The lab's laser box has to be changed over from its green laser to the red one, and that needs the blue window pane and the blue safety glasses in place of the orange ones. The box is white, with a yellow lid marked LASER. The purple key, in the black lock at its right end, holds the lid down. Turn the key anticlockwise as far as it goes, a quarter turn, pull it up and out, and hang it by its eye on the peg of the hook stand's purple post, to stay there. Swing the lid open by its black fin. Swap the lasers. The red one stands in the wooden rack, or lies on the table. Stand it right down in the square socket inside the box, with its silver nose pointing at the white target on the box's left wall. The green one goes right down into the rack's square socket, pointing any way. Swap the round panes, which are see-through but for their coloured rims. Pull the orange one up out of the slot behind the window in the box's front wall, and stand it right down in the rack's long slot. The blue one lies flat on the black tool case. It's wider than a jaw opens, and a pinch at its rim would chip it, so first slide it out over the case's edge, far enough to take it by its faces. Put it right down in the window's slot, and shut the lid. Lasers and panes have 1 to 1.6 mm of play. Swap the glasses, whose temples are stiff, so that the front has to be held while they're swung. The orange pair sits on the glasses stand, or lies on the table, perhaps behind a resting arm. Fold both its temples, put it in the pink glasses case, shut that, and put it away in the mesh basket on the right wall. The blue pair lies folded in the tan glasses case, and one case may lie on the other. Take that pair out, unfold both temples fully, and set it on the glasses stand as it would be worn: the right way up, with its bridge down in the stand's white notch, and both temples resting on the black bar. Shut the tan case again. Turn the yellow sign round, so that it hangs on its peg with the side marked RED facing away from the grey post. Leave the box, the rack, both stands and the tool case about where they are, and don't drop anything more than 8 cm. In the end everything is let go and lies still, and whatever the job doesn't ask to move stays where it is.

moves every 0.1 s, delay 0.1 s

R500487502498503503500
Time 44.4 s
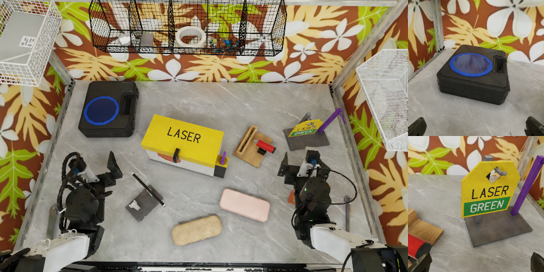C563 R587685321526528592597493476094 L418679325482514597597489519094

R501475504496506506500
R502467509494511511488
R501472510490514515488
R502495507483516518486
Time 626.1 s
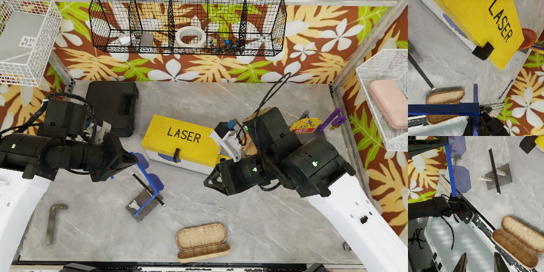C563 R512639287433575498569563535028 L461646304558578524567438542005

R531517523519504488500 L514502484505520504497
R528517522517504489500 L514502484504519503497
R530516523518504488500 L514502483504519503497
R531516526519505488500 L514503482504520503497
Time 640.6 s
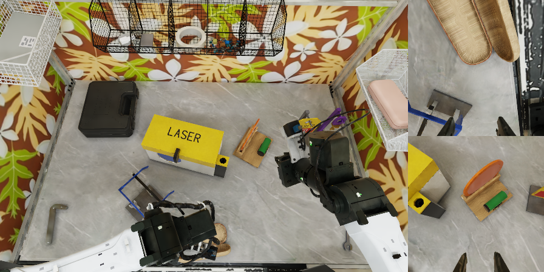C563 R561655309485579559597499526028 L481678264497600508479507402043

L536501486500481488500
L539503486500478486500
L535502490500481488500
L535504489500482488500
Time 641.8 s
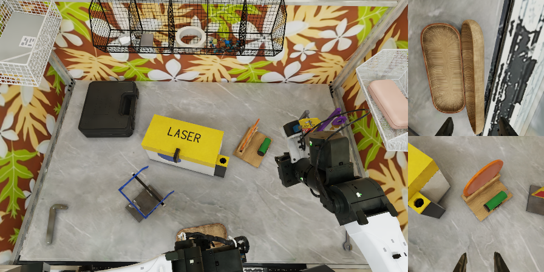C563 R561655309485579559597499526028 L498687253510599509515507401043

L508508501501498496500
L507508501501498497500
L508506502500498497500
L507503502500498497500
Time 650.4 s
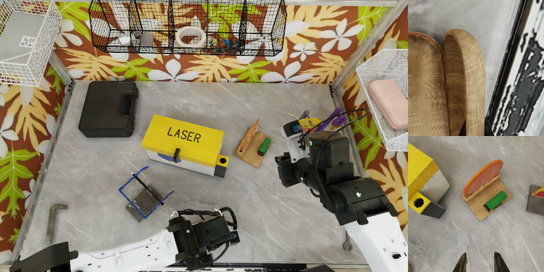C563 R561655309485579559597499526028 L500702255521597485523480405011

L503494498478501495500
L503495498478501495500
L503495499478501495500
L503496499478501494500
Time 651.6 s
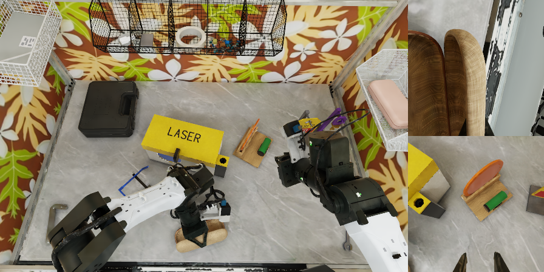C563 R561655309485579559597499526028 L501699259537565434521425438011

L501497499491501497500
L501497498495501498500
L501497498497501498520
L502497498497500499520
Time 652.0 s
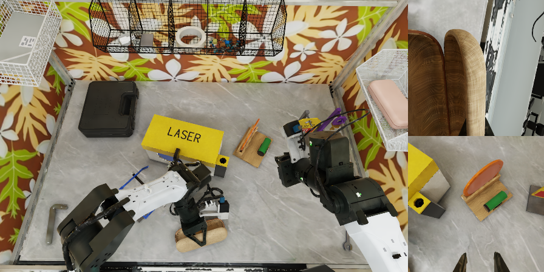C563 R561655309485579559597499526028 L501699259538561430519422441014

L502497498497500499513
L502497498496500499500
L502497498496500499500
L502497498496500499500
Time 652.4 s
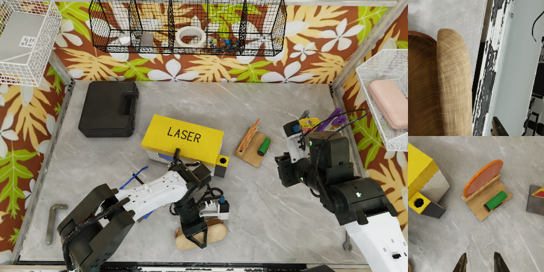C563 R561655309485579559597499526028 L501699259537561430518422441030

L501496499502500501506
L501494501507500502506
L501494502512500504510
L500492504516499504507
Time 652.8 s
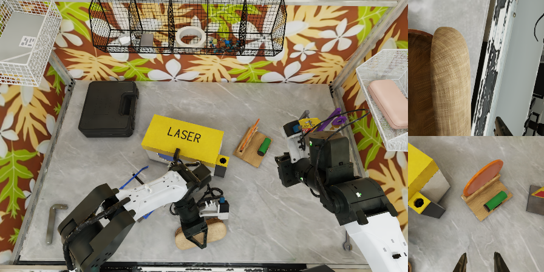C563 R561655309485579559597499526028 L500700260537563432519423439038

L500491503518500504507
L499493503519499505500
L499494504519499506500
L498495505519499506500
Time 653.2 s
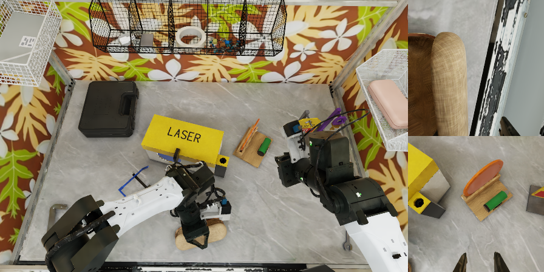C563 R561655309485579559597499526028 L500698261534575443521435427046

L499493506519499506500
L499493506519499505500
L498491507520498505500
L498489508520498505500
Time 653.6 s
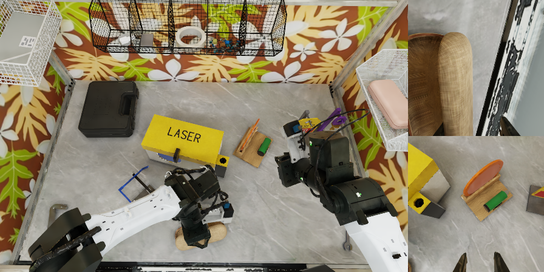C563 R561655309485579559597499526028 L500697262529585457524450417046

L498487509520498505500
L498486510520498505500
L499483511520498504495
L499478512519498504495
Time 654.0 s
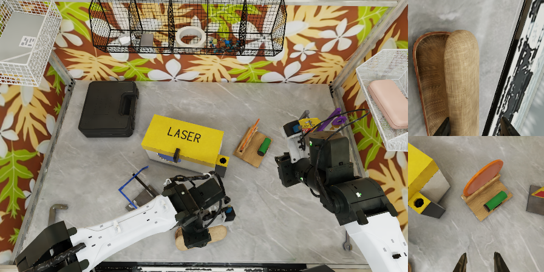C563 R561655309485579559597499526028 L499695264524593472525466409045

L500480510514498502494
L501483509510498500494
L501488506506498499494
L502490504505498499494
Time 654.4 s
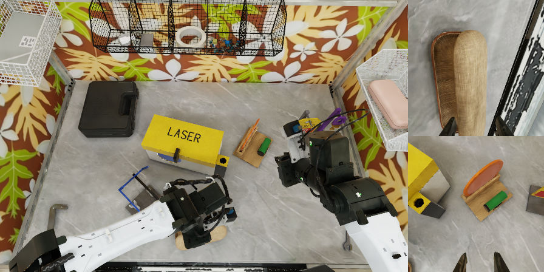C563 R561655309485579559597499526028 L498692267521596482526477406037

L503490503504499498494
L503490502504499498494
L504490502503499498495
L504490502503499498500
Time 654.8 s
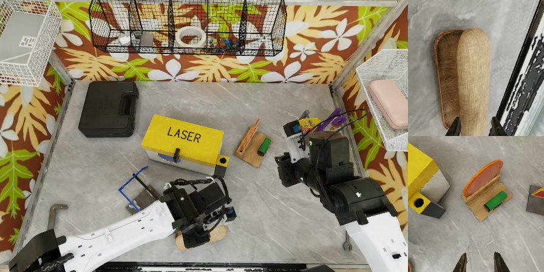C563 R561655309485579559597499526028 L498692267520597483527478406028

L504489502503499498500
L504489502503499497500
L505489502504499497500
L505490502504499497500
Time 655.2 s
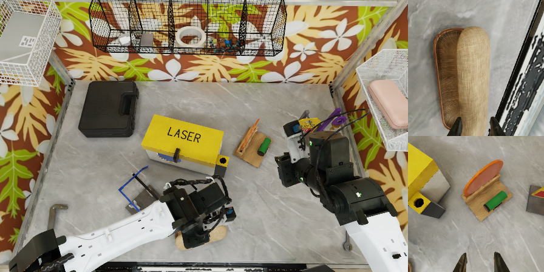C563 R561655309485579559597499526028 L497692267519597483527478406026

L505490502504499497500
L505489502503499497500
L504490501503499497500
L505490501503499497500
L505490502503499497500
L505490501503499497500
L505490501503499497500
L505490501503499497500
L505489502503499497500
L505489502503499497500
L505490502503500497500
L505491502503500497500
L505491502503500497500
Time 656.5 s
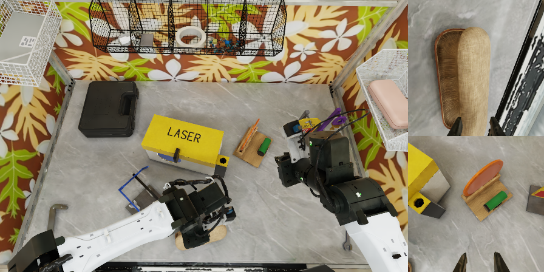C563 R561655309485579559597499526028 L497692267520597484528478406026

L504491502503500498500
L504491501503500498500
L504491501503500498500
L505491501503500497500
L504491502503499497500
L504492502503499497500
L504492502502499498500
L503493501
L503493501
L504493502502500498500
L504493502503500498500
L504493502502500498500
L504493502502500498500
L504493502502500498500
L504493502502500498500
L504493502502500498500
L504494501
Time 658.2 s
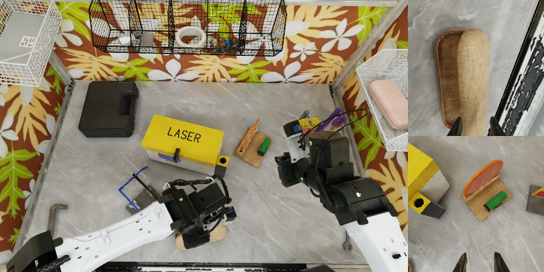C563 R561655309485579559597499526028 L498691267521597484528479406026

L502496501
L501497500
L501498500
hold
L501498500
L501498500
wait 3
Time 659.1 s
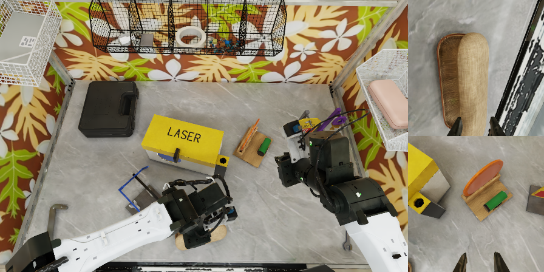C563 R561655309485579559597499526028 L498690267522597485527480406026

hold
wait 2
L500503498500500500495
L501506495499500500495
L500511495498500500494
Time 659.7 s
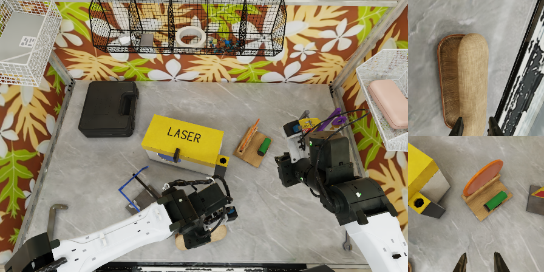C563 R561655309485579559597499526028 L499690267522597486527480406023

L499516495498500501494
L497520499500500501494
L496522502502500502494
L496523506504500503494
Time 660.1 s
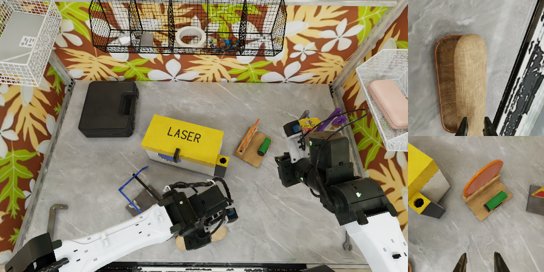C563 R561655309485579559597499526028 L499691267522597486527480406015

L496522510506500503495
L495524510507500504495
L494527510507500505495
L494528507507501505500
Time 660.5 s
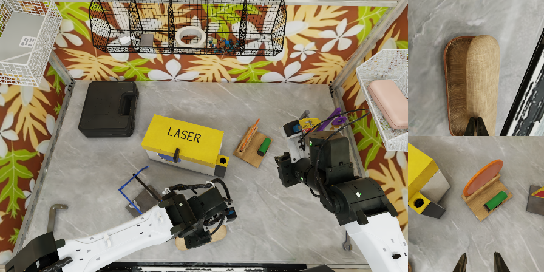C563 R561655309485579559597499526028 L498694269522597493528487405002

L494529505506501505500
L495526502504501505500
L495525502503500504500
L496524501502500504500
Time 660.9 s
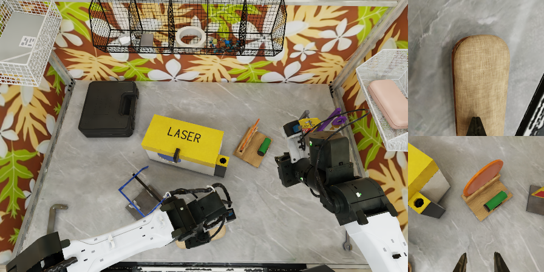C563 R561655309485579559597499526028 L498698271520598499527494404000

L495525500501500504500
L495525500501500504500
L495525500501500504500
L494525500501500504500
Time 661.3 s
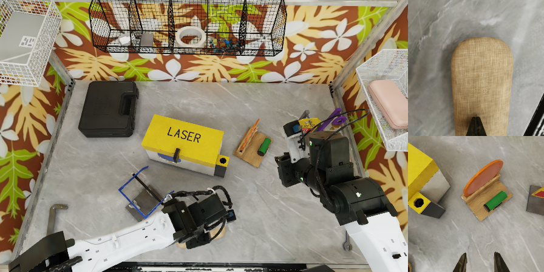C563 R561655309485579559597499526028 L498700272520598502527496404000

L494522499500500504500
L494520498499500504500
L494518498499499504500
L494517498499500504500
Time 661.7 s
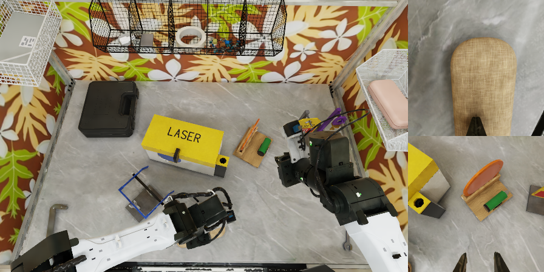C563 R561655309485579559597499526028 L498702272520598503527498404000

L494517498498500504500
L493517497498500504500
L493517497498500504500
L493517498498500504500
L493517498498500504500
L493517497498500504500
L493517497498500504500
L493517498498500504500
L493517497498500504500
L493517497498500504500
L493517498498500504500
L495512498499500503500
L498504499499500501500
L500500500500500500500
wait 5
L499504500
L498507500
L498510500
L497513500
L495514499
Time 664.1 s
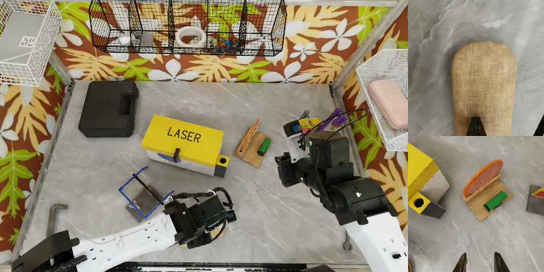C563 R561655309485579559597499526028 L499702272521598504527498404000

L494516499
L493517499
L493518499
L493518499
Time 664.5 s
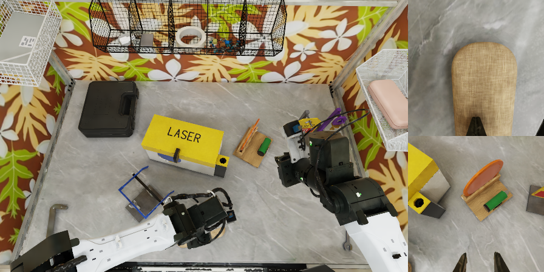C563 R561655309485579559597499526028 L499703272522597505527498404000

L493518499
L492518498499500503500
L492518498498500503500
L492517498498500503500
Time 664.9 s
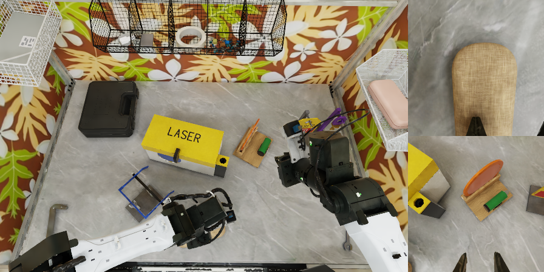C563 R561655309485579559597499526028 L499703273523597505527499404000

L492518497498500504500
L492517497498500504500
L492518497498500504500
L492517497498500504500
L492517497498500504500
L492517497498500504500
L492517497498500504500
L492517497498500504500
L492517497498500504500
L491517498498500504500
L491517498498500504500
L492518497498500504500
L492517497498500504500
L492517497498500504500
L491518497498500505500
L491517497498500505500
L491517497498500504500
L491517497498500504500
L494513498498500503500
L498505499499500501500
L500500500500500500500
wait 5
L500492500
L500483500
L499469500500500500505
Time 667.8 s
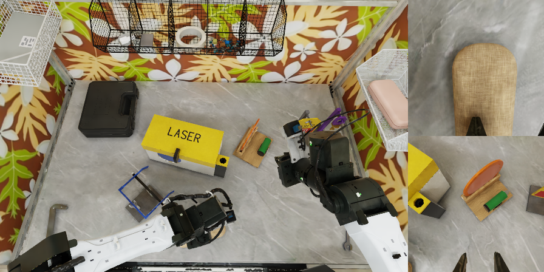C563 R561655309485579559597499526028 L500703273524597505527499404000

L499456501500499499505
L488447503502496496510
L476446504502493495510
L458451507503487494520
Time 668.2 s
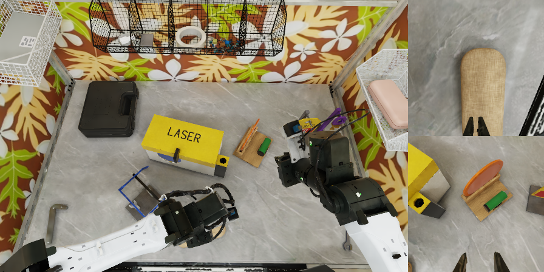C563 R561655309485579559597499526028 L499688273528596508529499404010

L448455511503483493515
L442460511503481492522
L440464510502481493514
L446468508502483493519
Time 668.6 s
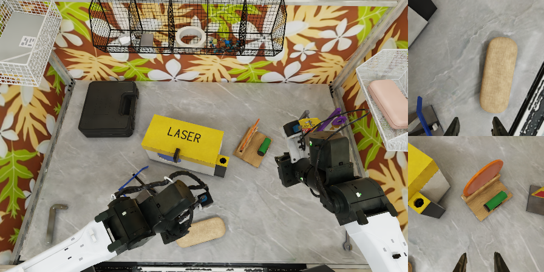C563 R561655309485579559597499526028 L486673278537591519544501410035

L451472507501485493512
L460479503500488494514
L467484501499490495508
L478489498498494497507
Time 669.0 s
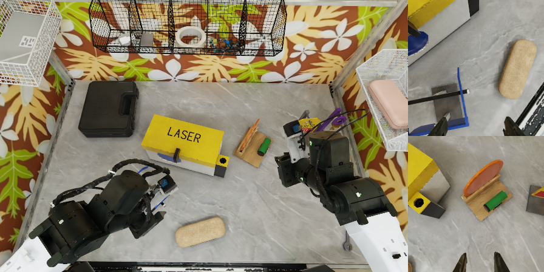C563 R561655309485579559597499526028 L470663282540586531561500421055

L485492498498497497500
L493494498
L498494498
L501494498
